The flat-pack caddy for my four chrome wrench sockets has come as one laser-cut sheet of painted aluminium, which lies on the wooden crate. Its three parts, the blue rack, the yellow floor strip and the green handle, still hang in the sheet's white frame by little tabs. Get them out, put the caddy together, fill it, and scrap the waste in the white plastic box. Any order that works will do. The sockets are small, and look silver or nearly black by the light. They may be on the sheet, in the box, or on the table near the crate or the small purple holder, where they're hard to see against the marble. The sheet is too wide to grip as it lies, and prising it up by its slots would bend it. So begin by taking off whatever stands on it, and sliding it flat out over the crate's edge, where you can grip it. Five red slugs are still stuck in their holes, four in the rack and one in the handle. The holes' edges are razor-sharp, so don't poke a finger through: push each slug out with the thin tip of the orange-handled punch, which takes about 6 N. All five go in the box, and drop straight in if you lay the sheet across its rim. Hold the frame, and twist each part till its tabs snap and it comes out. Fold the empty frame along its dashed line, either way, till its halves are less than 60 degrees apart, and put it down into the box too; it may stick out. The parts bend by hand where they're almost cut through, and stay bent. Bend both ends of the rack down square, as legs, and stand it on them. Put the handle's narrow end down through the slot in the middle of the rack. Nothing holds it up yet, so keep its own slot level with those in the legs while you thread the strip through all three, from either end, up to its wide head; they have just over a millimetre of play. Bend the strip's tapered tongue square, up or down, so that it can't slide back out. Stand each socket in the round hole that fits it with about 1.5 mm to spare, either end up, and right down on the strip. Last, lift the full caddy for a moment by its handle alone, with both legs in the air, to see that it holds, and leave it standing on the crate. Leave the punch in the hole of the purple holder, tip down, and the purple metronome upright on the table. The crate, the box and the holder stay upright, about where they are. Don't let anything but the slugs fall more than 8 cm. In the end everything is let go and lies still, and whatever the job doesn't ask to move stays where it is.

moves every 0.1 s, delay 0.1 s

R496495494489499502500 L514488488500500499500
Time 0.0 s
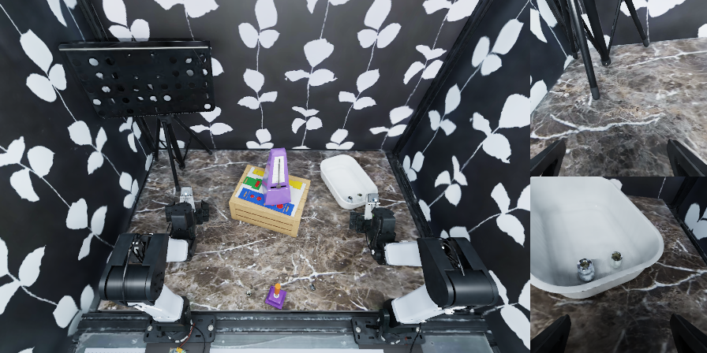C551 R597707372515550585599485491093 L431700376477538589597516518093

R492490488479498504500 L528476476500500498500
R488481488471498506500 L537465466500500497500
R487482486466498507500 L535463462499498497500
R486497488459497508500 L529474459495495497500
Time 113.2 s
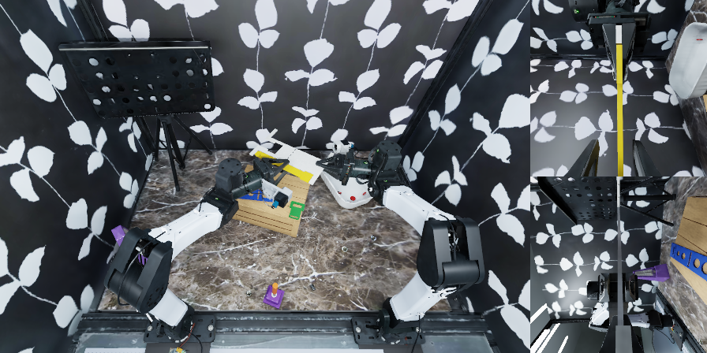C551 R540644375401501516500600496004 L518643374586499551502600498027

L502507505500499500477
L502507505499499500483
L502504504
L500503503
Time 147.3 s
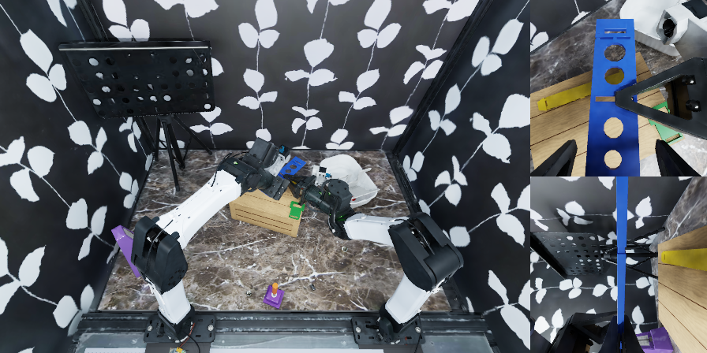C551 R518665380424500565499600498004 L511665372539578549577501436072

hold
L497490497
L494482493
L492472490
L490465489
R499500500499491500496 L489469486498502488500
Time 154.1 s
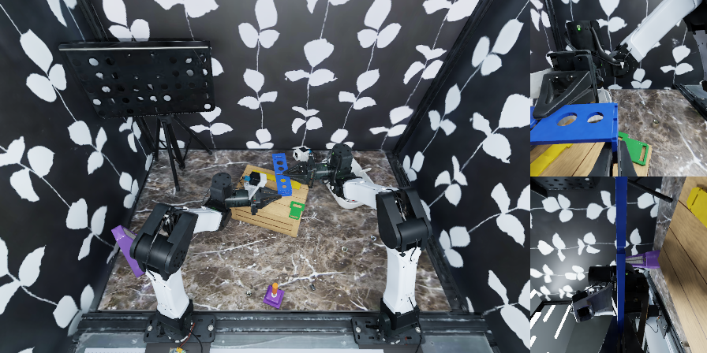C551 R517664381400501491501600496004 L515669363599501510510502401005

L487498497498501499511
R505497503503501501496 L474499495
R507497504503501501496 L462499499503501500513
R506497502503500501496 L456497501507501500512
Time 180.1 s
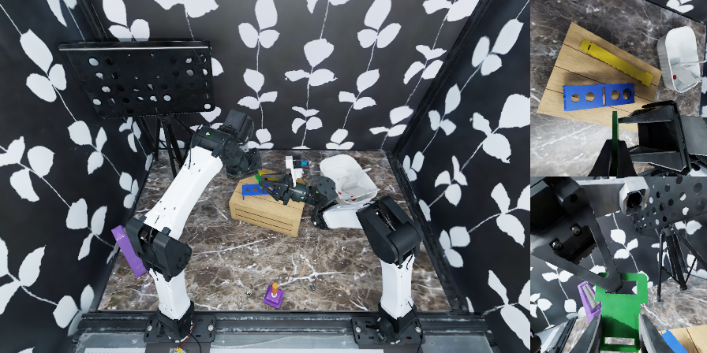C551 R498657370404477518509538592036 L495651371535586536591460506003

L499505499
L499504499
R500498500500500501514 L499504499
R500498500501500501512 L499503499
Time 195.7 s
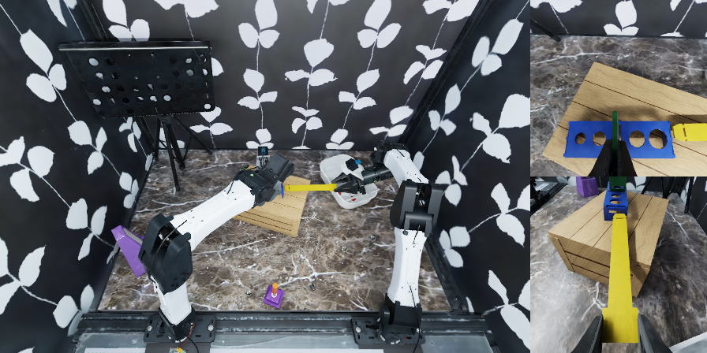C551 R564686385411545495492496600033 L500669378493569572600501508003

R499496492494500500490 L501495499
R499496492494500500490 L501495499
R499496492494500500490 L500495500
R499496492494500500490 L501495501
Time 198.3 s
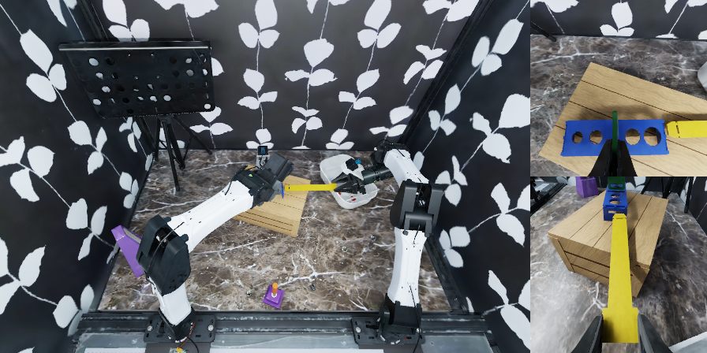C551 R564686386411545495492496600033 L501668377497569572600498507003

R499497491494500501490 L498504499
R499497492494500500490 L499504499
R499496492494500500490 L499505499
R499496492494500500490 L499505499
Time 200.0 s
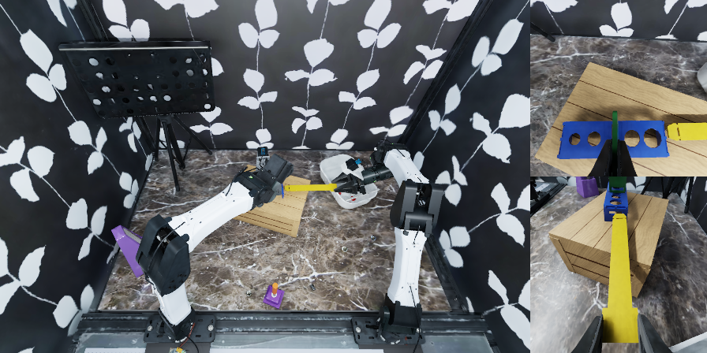C551 R564685385411545495492496600033 L501669378497568573600497507003

R499498493494500501490 L497504499
R499497493494500500490 L497504499
R499497493494500500490 L497504499
R499497493494500501490 L497504498
R499497493494500501490 L498504498
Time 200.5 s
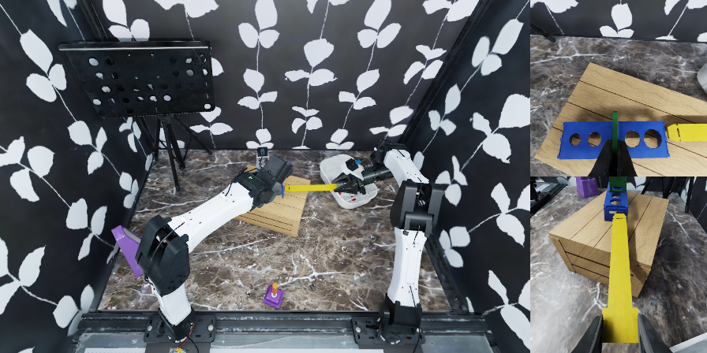C551 R564686385411545495492496600033 L501669378497568573600497507003

R499497493494500500490 L498504498
R499497493494500500490 L499503498
R499497493494500501490 L498503498
R499497493494500501490 L498503498
R499497493494500501490 L499503498
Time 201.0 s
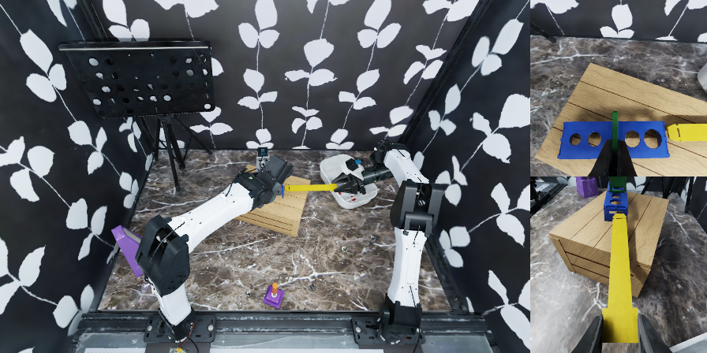C551 R564685385411545495492496600033 L501669378497568574600497507003

R499498492494500501490 L499503498
R499499492494500501490 L499503498
R499499492493500501490 L498503499
R499499492493500501490 L499502499
R499499492493500501490 L500502499
R499499492493500501490 L500502499
R499499492493500501490 L499502499
R499499492493500501490 L499502499
R499499492493500501490 L500499499
R499499492493500501490 L500496500
R499499492493500501490 L499494500
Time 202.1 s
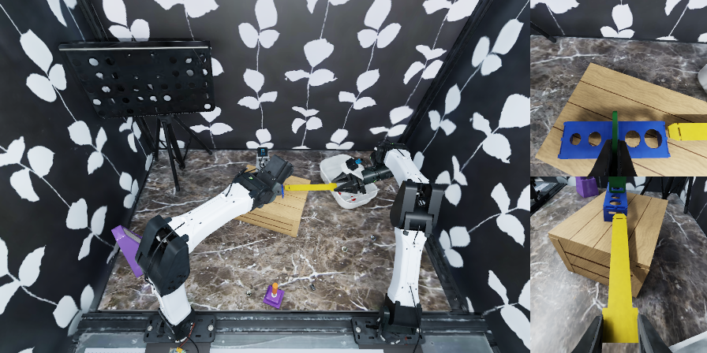C551 R564685385411546495492496600033 L501669377496568573600498507003

R499499491493500501490 L501491502
R499499491493500501490 L505487506502500497498
R499499491493500501490 L509483511505500495498
R499499491493500501490 L510481512507500494498
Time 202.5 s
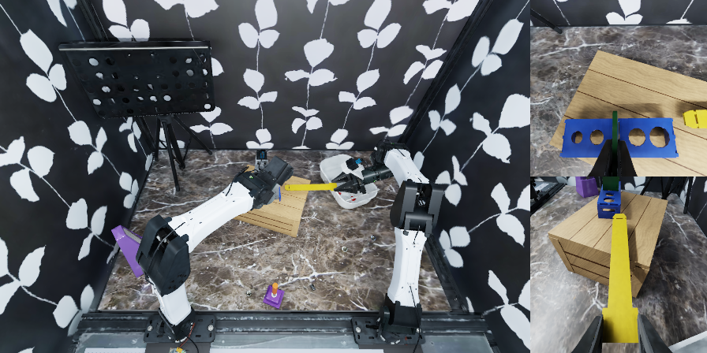C551 R564685386411546495492495600033 L498671374492573568600505507003

R499499491493500501490 L511481513507500493498
R499499491493500501490 L511481513507500493498
R499499491493500501490 L511481514508500493498
R499499491493500501490 L510483513507500493498
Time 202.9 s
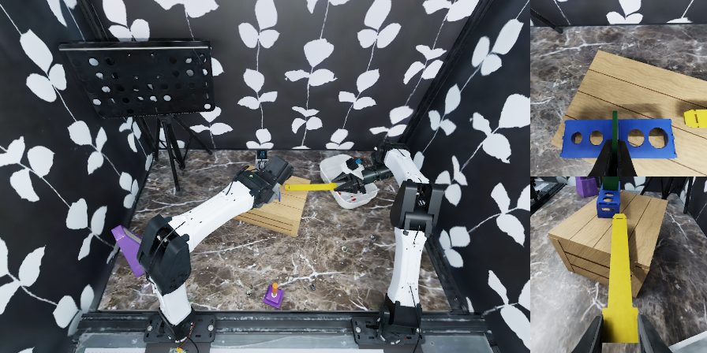C551 R564685386411546495492495600033 L498670374492573568600505507003

R499499491493500501490 L509487511506500494498
R499499491493500501490 L507489509505500495498
R499499491493500501490 L505493507504500496498
R499499491493500500490 L503498504
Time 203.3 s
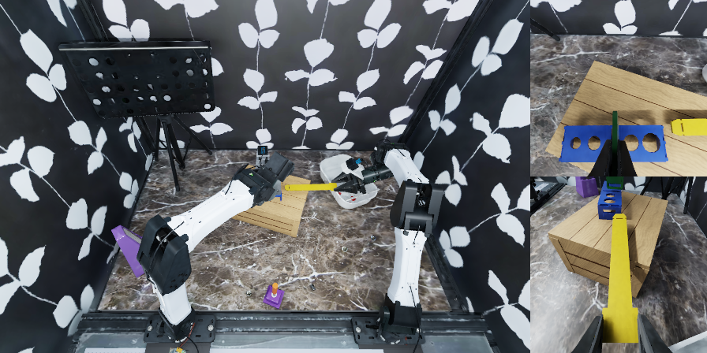C551 R564685385411545495492495600033 L500667377495570572600500507003

R499498491493500500490
R499498492493500500490
R499498492494500500490 L499503499
R499498492494500500490 L498503498
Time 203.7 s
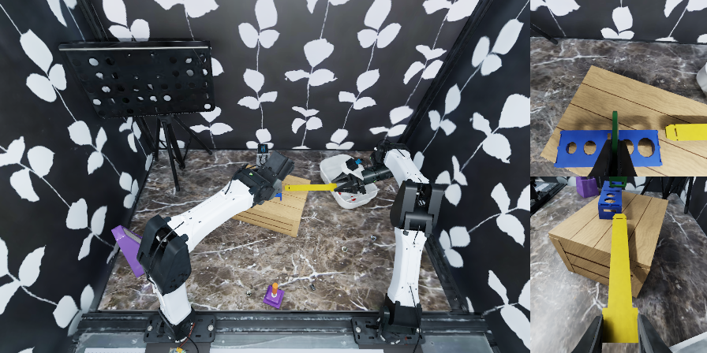C551 R564685385411545495492496600033 L501666378496568573600498507003

R499498492494500500490 L498503498
R499497492494500500490 L499503498
R499497493494500500490 L499503498
R499497492494500500490 L499503498
R499497493494500500490 L498503498
R499497493494500500490 L499503498
R499497493494500500490 L499502499
R500497493494500500490
R500497493495500500490
R500497493495500501490
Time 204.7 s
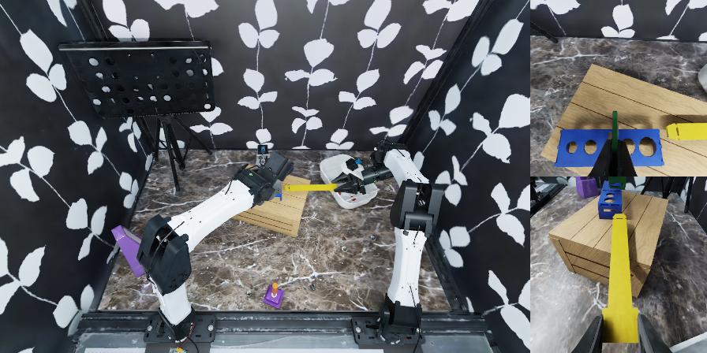C551 R564685385411545495493497600033 L501667378496569572600498507003

R499497493495500501490 L498501497
R499497493495500501490 L496502495499500501498
R499497492495500501490 L495502493
R499497493495500501490 L495498493500500501498
R499497493495500501490 L494498491
R499497492495500501490 L493498490499500501498
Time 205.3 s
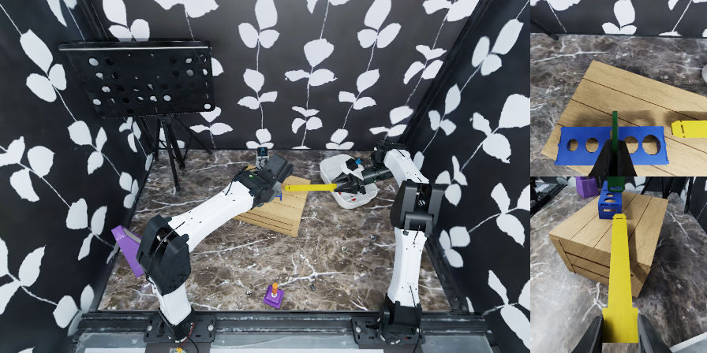C551 R564685385411545495493497600033 L500669377495569572600499507003

R499497492495500501490 L494498491
R499497492495500501490 L496498493
R499497493495500501490 L496498493
R499497493495500500490 L496498493
R499497493495500500490 L496498494
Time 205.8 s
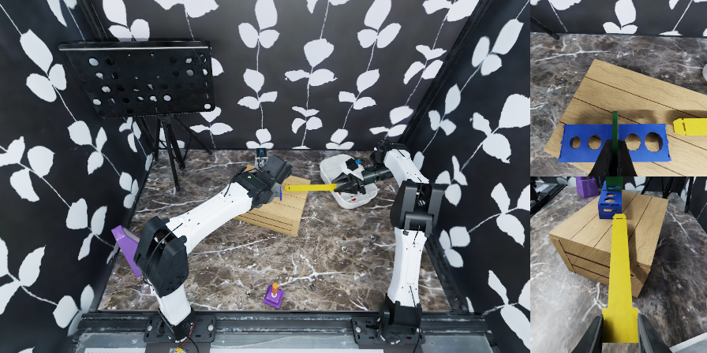C551 R564685385411545495493497600033 L499669376495570572600500507003

R499497493495500500490 L497498496
R499497493495500501490 L499497499
R499497493495500500490 L500496500
R499497493495500500490 L501496501
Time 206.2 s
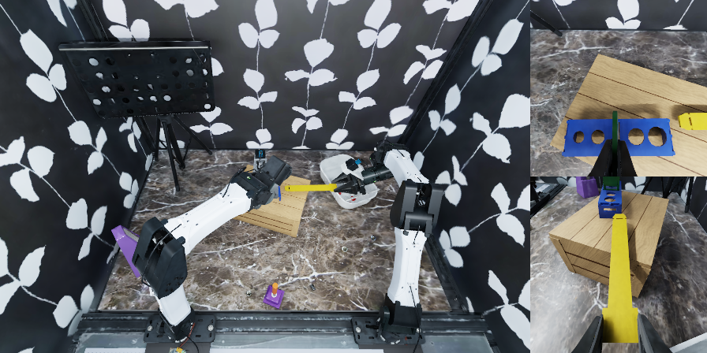C551 R564686385411545495493497600033 L498669374494571570600502507003

R499497493495500500490 L501496502
R500496493495500500490 L501497502
R500496494495500500490 L501497502
R500497494495500500490 L501497502
R500496493495500500490 L501497502
R500496494495500500490 L501497502
R499496493495500501490 L501498502
R499496493495500501490 L501498502
R499496494495500501490 L501498502
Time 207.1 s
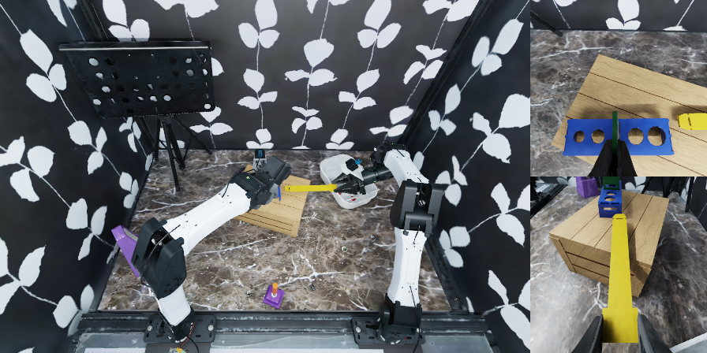C551 R564686385411545495493497600033 L498669374494571570600501508003

R499496493495500501490 L501498501
R499496493495500501490
R499497493495500501490
R499497493495500501490
R499497493495500501490
R499497493495500501490
R499497493495500501490
R499497493495500501490 L501498499
R499497493495500501490 L501497497501500499498
R499497493495500501490 L501499497
R499497493495500501490 L501501498
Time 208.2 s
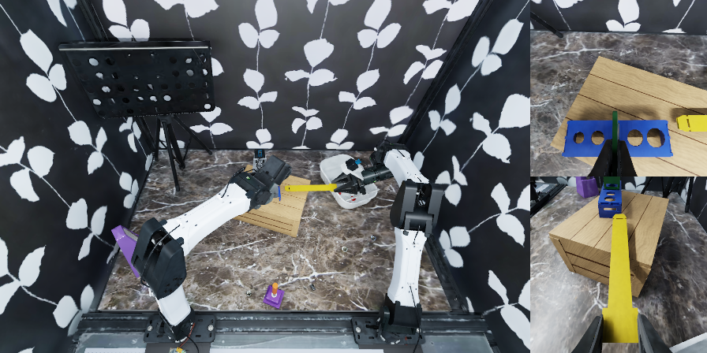C551 R564686385411545495493497600033 L498668375494570571600501508003

R499497493495500501490 L500504498
R499497493495500501490 L500508498
R499497493495500501490 L498509497
R499497493495500501490 L498509497
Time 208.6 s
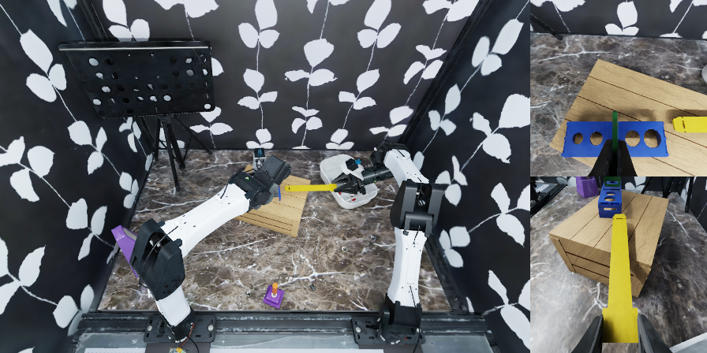C551 R564686385411545495493497600033 L498667375495569572600499508003

R499497493495500501490 L497508497
R499497493495500501490 L497507498
R499497493495500501490 L497507498
R499497493495500501490 L497507498
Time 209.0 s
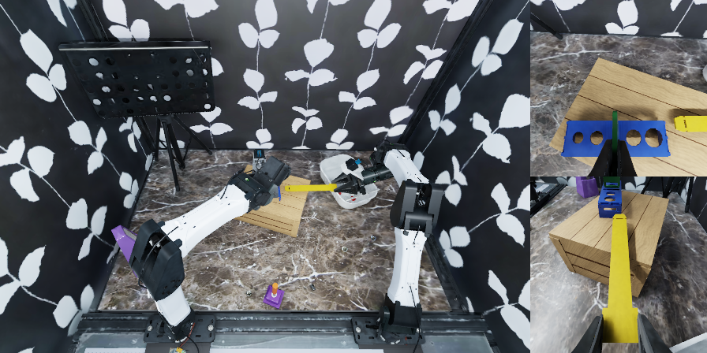C551 R564686385411545495493497600033 L498668374495569572600499508003

R499497493495500501490 L497508497
R499497493495500501490 L497508497
R499497493495500501490 L498508497
R499497493494500501490 L500508498
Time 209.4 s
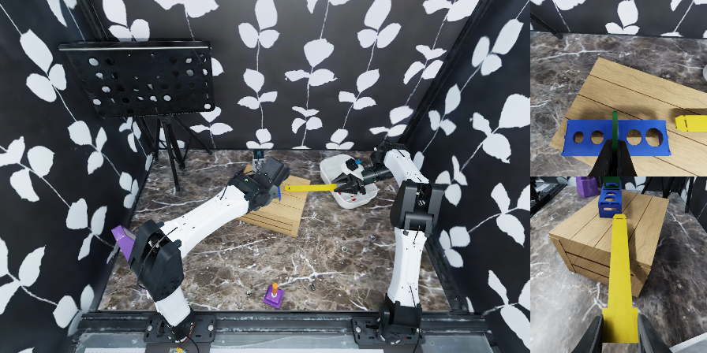C551 R564686385411545495493497600033 L498668374495569572600499508003

R499497493494500501490 L501508498
R499497493494500501490 L501509498
R499497493494500501490 L500509498
R499497493494500501490 L500509498
R499497493494500501490 L499509498
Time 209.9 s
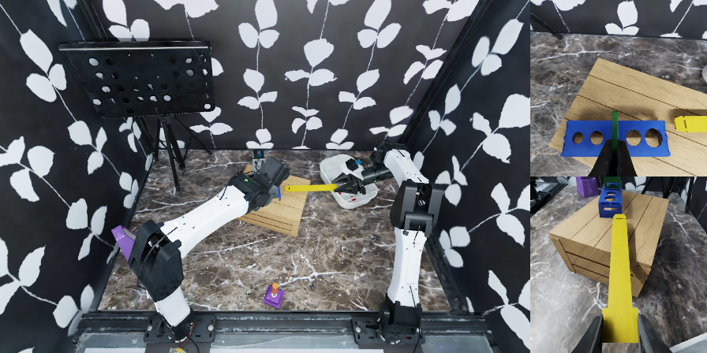C551 R564686385411545495492496600033 L498668374495568573600498508003

R499497493494500500490 L499509498
R499498493494500500490 L499508498
R499498492493500500490 L500506499
R499499492493500501490 L500504500
R499499492493500501490 L501503500
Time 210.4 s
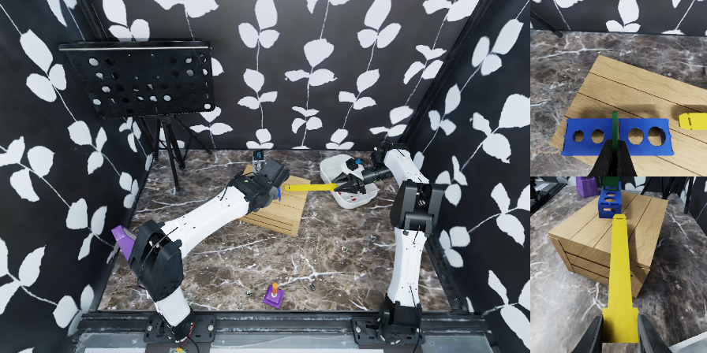C551 R564685385411545495492495600033 L498669374495569572600499508003

R499499491493500501490 L501503500
R499499491493500501490 L501503500
R499499491493500501490 L500503500
R499499491493500501490 L500503500
R499499491493500501490 L501502500
R499499491493500501490 L501502500
R499499491493500501490 L501502500
R499499491493500501490
R499499491493500501490
R499499491493500501490
R499499491493500501490
R499499491493500501490
R499498492493500500490
R499498492493500500490
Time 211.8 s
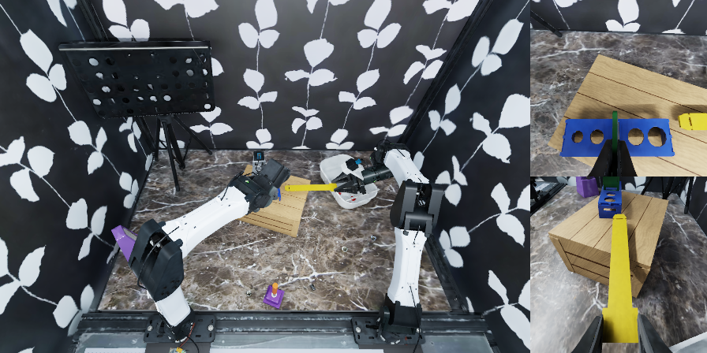C551 R564685385411545495492496600033 L498670374495569572600499508003

R499498492493500500490
R499498492493500500490
R499498492493500500490
R502498488493502500490 L500501500
R504498484494503501490 L499503500
R507497481495504500490 L499504500
